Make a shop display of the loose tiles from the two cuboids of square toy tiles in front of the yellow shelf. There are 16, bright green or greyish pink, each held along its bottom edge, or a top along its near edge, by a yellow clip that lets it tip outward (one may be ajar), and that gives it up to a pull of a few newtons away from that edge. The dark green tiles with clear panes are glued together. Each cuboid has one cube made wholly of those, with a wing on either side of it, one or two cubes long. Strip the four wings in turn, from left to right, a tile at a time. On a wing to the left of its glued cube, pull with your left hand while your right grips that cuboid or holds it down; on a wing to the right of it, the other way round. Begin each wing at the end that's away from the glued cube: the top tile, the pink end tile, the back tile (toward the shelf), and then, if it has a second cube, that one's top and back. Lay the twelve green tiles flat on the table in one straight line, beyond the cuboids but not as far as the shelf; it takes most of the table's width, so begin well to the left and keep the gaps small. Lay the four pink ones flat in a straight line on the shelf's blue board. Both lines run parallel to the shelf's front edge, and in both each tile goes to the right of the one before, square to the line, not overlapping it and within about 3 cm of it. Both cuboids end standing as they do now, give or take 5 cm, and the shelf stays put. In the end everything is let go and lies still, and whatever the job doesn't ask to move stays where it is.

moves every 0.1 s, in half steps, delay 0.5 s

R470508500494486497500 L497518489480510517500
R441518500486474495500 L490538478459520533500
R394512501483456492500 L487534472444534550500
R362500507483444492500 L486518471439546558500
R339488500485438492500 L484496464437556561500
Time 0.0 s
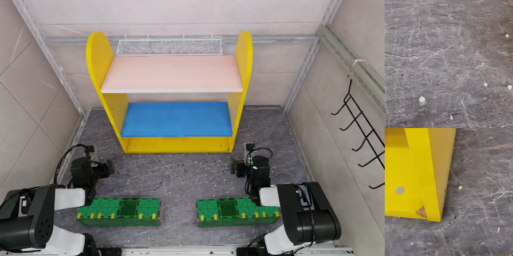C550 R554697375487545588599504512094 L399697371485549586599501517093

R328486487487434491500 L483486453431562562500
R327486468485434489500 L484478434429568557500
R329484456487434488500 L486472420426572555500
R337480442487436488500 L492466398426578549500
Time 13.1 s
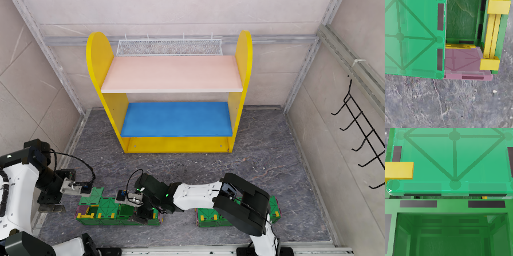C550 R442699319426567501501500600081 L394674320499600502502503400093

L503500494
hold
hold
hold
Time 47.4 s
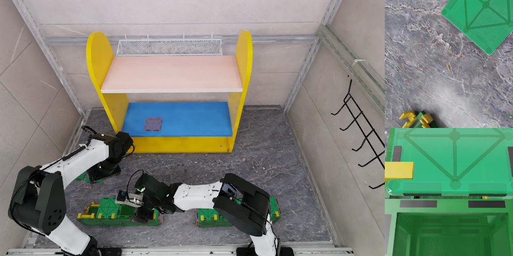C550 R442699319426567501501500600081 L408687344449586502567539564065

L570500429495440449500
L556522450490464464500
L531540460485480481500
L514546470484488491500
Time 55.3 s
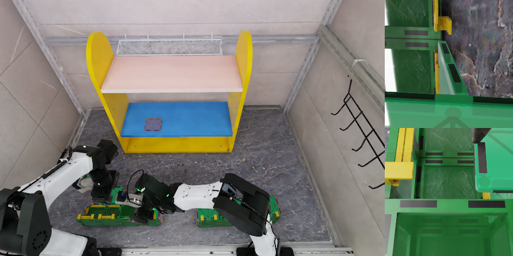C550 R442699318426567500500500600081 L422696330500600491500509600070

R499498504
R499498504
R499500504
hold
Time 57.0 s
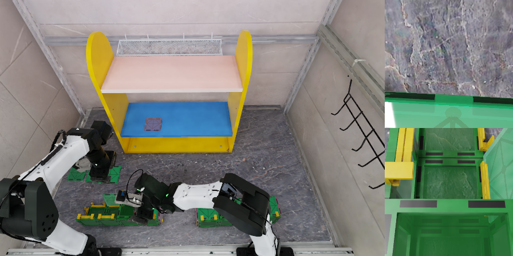C550 R442699318426567500500500600081 L419686348501600502501498600070

L488562511501500501490
L488560492496500502490
L494546492
L497532497
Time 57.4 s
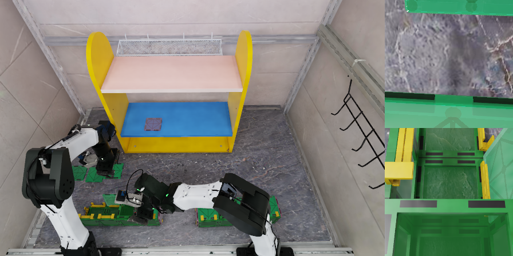C550 R442699318426567500500500600081 L414705363501600496499504600070

L497524500
L499520499
L498520496
L498518496
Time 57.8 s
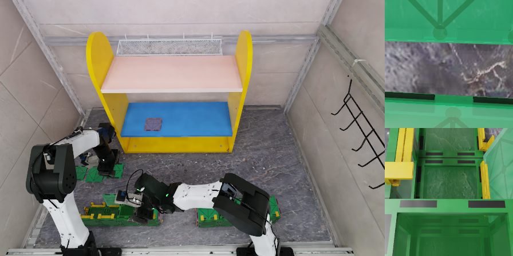C550 R442699318426567500500500600081 L412711365501600497499503600070

L498512496
L497506500
hold
hold
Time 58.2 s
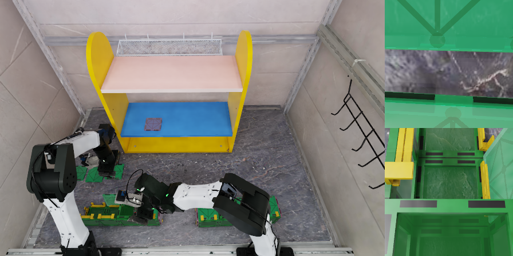C550 R442699318426567500500500600081 L412713365501600497499503600070

hold
hold
L499500499500500500524
L501500499499500499524
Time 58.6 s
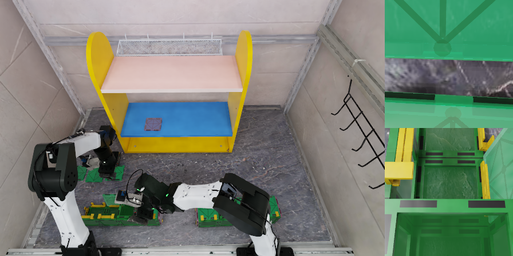C550 R442699318426567500500500600081 L412715365501600496499504600070

L501500499499500499517
hold
hold
hold
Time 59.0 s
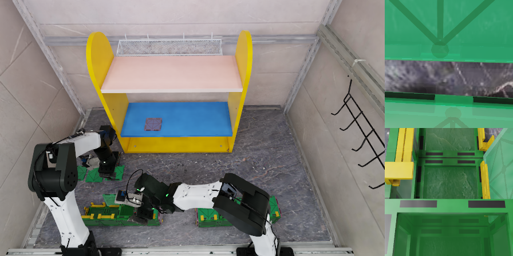C550 R442699318426567500500500600081 L412715365501600496499504600074

L501466493
L502434483496500499500
L500408482496518499500
L499388486500534494500
L491404462497564489500
L485430430489588485500
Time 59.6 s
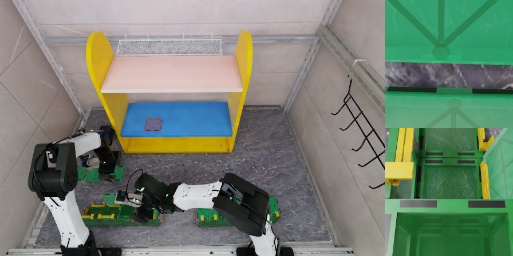C550 R442699318426567500500500600081 L412715365501600496500504600093

L492450423486606482500
L502458429491618481500
L513458450499626477500
L518456459503628476500
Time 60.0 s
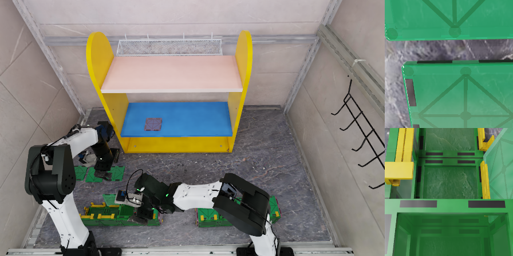C550 R442699318426567500500500600081 L411706363501600493509507599093

L522456466507630474500
L525458469507632474500
L525460469510632474500
L524462470510632474500
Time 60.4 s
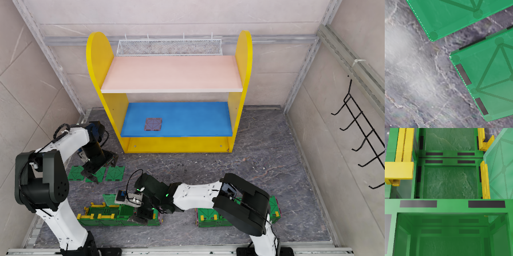C550 R442699318426567500500500600081 L409699354503599486554510583093

L523464472513630474500
L523468475513630474500
L523472478514630475500
L523476478516630474500
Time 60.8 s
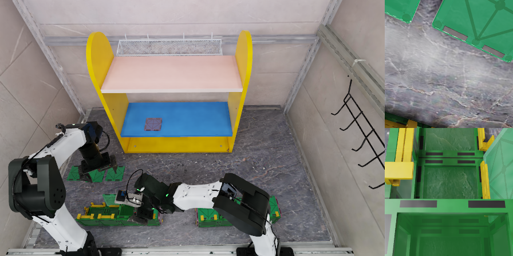C550 R442699318426567500500500600081 L410694349505599485593501537093

L526476475516630474500
L527474470514632472500
L531476466513630471500
L535480459511626470500
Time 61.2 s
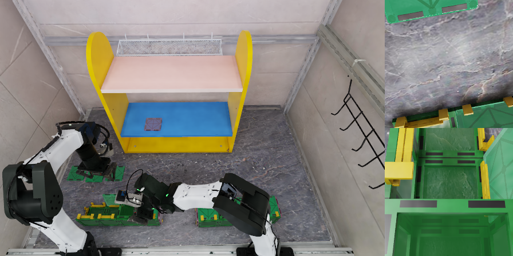C550 R442699318426567500500500600081 L411691346506599484598491484093

L543490453507610466500
L550494448504594463500
L546512461506566470500
L540528474509542478500
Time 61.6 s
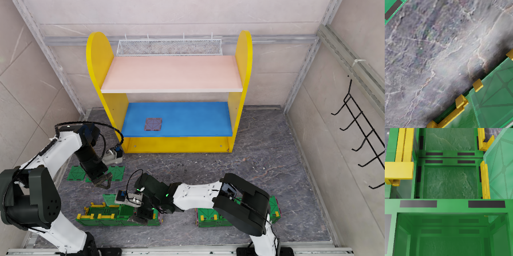C550 R442699318426567500500500600081 L412689342508598484564483425093

L529540483509524484500
L522548493511512488500
L519542503508506491500
L518534510505504491500
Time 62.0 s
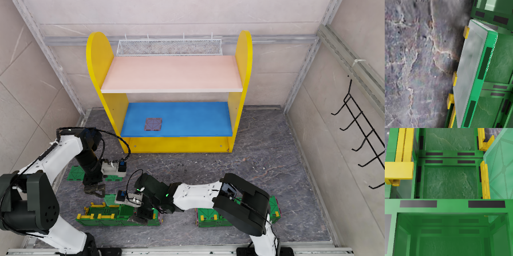C550 R442699318426567500500500600081 L416690336512597479516477404093

L518518516505502491500
L518510510504502493500
L517502505504502493500
L517500502502502491500
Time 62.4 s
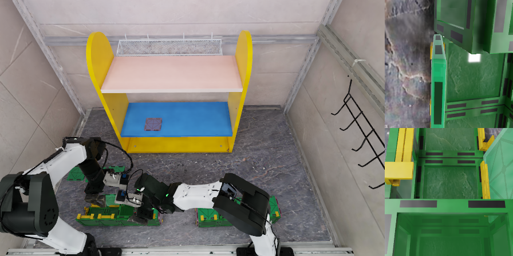C550 R442699318426567500500500600081 L418697330514596475503474403093

L517498502502502491500
L516498501502502491500
L514498499503500494500
L510498501
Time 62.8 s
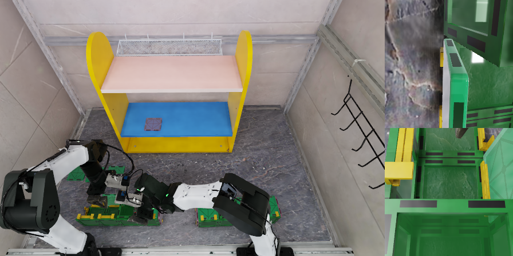C550 R442699318426567500500500600081 L418701331514596476502475403093

L507498501
L503496503
hold
L499496501
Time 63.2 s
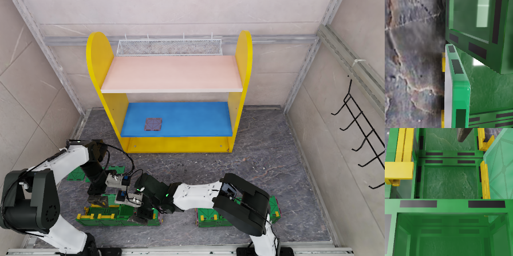C550 R442699318426567500500500600081 L419701331515596476501476403093

hold
hold
hold
hold
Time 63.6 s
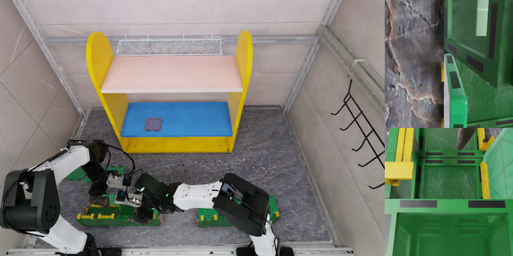C550 R442699318426567500500500600081 L421701331517596476500476403093

hold
L499500499500500500460
L499500499500500500460
L499500499500500500460
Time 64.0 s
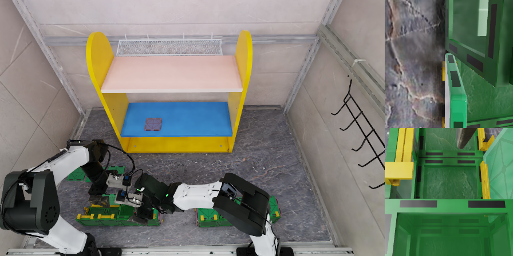C550 R442699318426567500500500600081 L421700331517596477500477403093

L499500499500500500460
L500500500500500500460
L500500500500500500476
L499500501500500500494
hold
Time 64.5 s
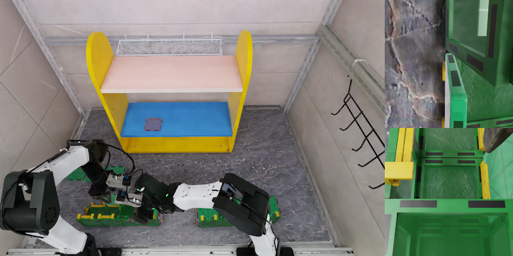C550 R442699318426567500500500600081 L421700331517596477500477403054

hold
hold
R508514497498500496490
R518528495497502489490
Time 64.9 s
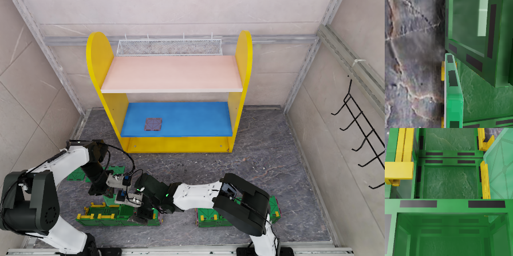C550 R442699318426567500500500600081 L421700331517596477501477403006

R533554490492502479490 L502494504
R550578483488504468490 L503488508503500497496
R557586482488504465490 L503482511
R563596481487504461490 L504474514
R563594481487504461490 L505466515
R561594480485504462490 L505460515
R551580482488502468490 L503462511
R542564487489502474490 L502466507
R521530492495500487490 L501472496497500500496
R499494499499500501490 L500474492494500500496
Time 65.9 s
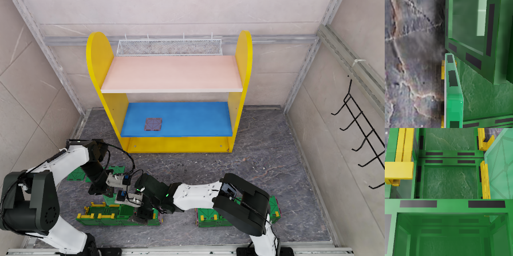C550 R442699319426567500500500600081 L421699332517596478500477403006

R500496497 L500480494
L498484496
L500490497
L499490499
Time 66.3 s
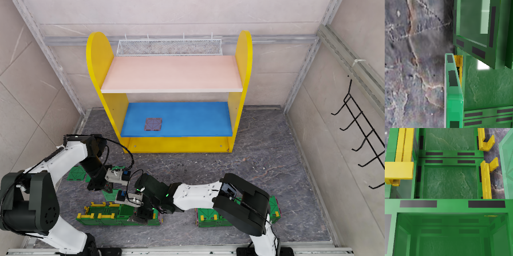C550 R442699319426567501501500600081 L421695334517596479500479402006

L500490500
L500492500
L500492500
L500496500
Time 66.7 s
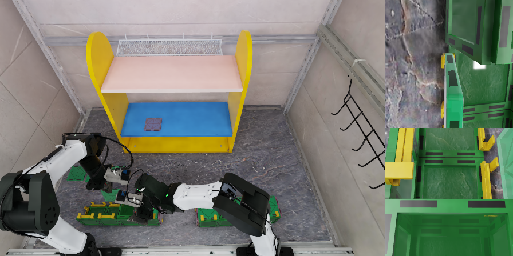C550 R442699319426567501501500600081 L421693333517596478500477403006

hold
hold
hold
hold
